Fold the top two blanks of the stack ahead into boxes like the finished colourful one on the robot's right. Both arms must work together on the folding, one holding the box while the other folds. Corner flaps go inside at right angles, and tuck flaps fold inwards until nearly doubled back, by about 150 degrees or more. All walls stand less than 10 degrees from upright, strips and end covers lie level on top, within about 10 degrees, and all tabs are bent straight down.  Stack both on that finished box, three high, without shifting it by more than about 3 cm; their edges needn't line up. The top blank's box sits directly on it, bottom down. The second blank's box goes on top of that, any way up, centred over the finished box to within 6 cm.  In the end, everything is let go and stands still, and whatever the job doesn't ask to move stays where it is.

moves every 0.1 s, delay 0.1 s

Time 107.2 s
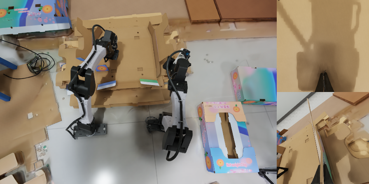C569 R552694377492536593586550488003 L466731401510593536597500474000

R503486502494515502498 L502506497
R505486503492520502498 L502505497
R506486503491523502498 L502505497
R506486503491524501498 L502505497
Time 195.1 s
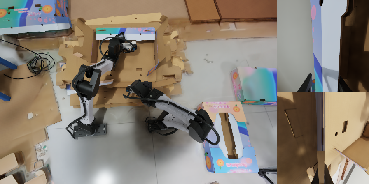C569 R519726347504570572499428570003 L483710429524519595501598481037

L497479498504499501500
L497481498503500501500
L497481498503500501462
L497481498503499501462
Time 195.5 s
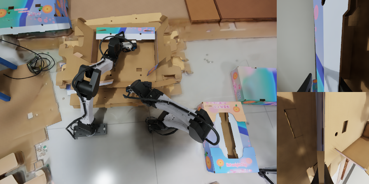C569 R519726347505570572499428570003 L483709430524518595501598481025

L498480498504499500487
L497501497
L498502497
L499502497
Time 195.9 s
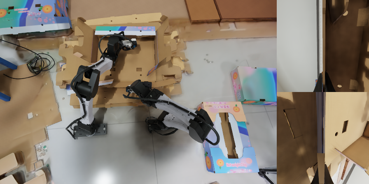C569 R519726347505570572500428570003 L483704430524515596502599485003

L499502497
L499501497
L499500498
L499498499
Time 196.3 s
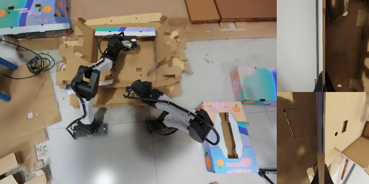C569 R519726347505570572499428570003 L482705430524516596502599484003

hold
hold
L500500494504500501497
L500500488507500501497
L501502490505500501497
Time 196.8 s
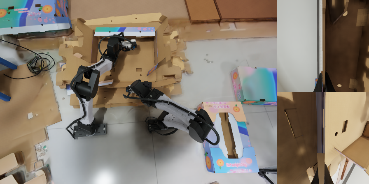C569 R519726347504570572499428570003 L482704428524513596502599486003

L503503490504501502497
L504501491506501501497
L504502490506501501497
L504503493503501501497
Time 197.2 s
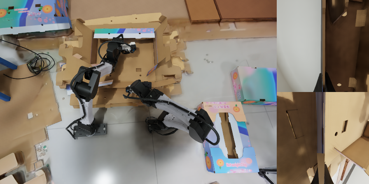C569 R519726347504570571498429570003 L481705425523506597502600493003

L504504494503501501497
L504502493504501501497
L504503492505501501497
L505505492504501501497
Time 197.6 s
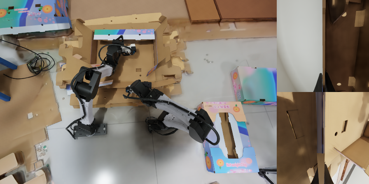C569 R519726347504570571498429570003 L481705423523502597502600498003

L505505495502501501497
L504506497
L504505499
L504504499
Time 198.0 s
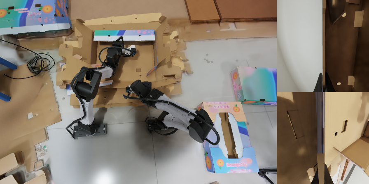C569 R519726346504570571499429570003 L481705421523499597502600500003

L504504500
L504504500
L503504500
L502504500
L501505501
L501505501
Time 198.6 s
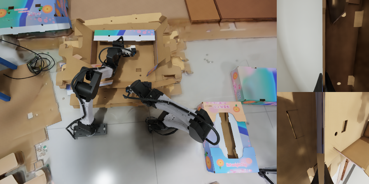C569 R519726347504570571499429570003 L481705421523499597502600501003

L501505501
L501505501
L501505501
L501505501
L501505498498500501497
L500506496497500501497
L500506494495500501498
L500505493494500500497
L499499494497500500498
L499499494
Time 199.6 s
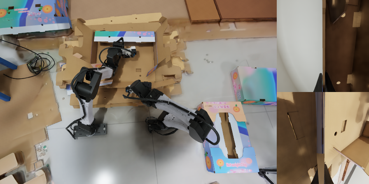C569 R519727346503570571500429570003 L482707420523502597500600498003

L499499495
L499499496
L499499496498500499514
L499499496498500499506
L499498497
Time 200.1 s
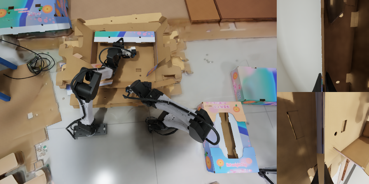C569 R519726346504570571499429570003 L482708420523504597499600496008

L500490498501500497500
L501489499501500497500
L501491499501500497500
L501494500501500497500
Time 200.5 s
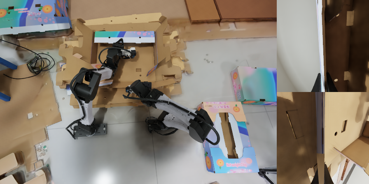C569 R519726347504570571499429570003 L481708419523505597498600495007

L501497500500501498507
L501497500500501498507
L502497500
hold
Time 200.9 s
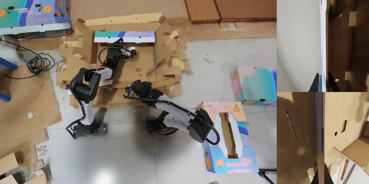C569 R519726347504570571499428570003 L481707419523504597500600495013

hold
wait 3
L499500496500500500505
L498501491500500500505
L497502486500500500507
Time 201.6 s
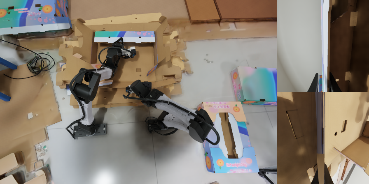C569 R519726347504570571499428570003 L481706419523504597501600495016

L496503484500500500505
L495504482498500501505
L495505482495499501500
L495504483495499500500
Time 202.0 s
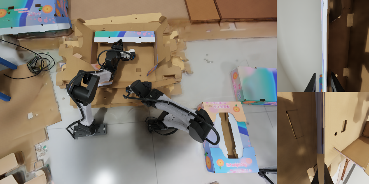C569 R519726347504570571499428570003 L480706414524505597500600494023

L497503489497499500500
L496507491496499500500
L495510491495499501500
L495509489495499500500
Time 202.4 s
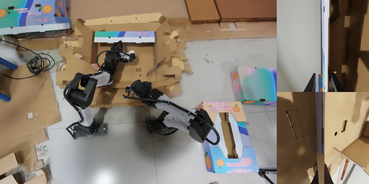C569 R519726347504570571499428570003 L480706410524508597501600491024

L495506489496499500500
L496506490496499500500
L496508491496499500500
L496508494497499500500
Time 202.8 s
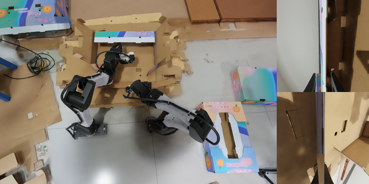C569 R519726347504570571499428570003 L479706407524511596501599488024

L497508496
L497508498
L497509498
L497508498
L497508498
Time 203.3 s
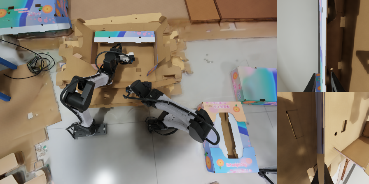C569 R519726347504570571499428570003 L479706406524512596502599487024

L497506498
L498504499
L499502500
hold
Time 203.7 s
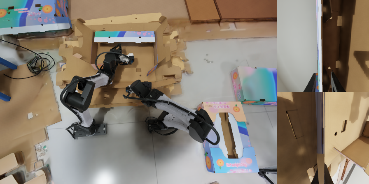C569 R519726347504570571499428570003 L479707406524514596501599486024

hold
L493492478489500500500
L486483455479500500500
R500500500500500500521 L485463439480502496500
R500500500500500500521 L488452437485503491500
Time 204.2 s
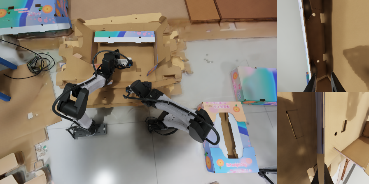C569 R519726347504570572499428570006 L474709395521536591497593464024

R498492490500499500514 L493468435486506490505
R495485480498498501500 L500478435487509490505
R491475475500498505500 L503483433488511489500
R488469476502500509500 L504490431487512490500
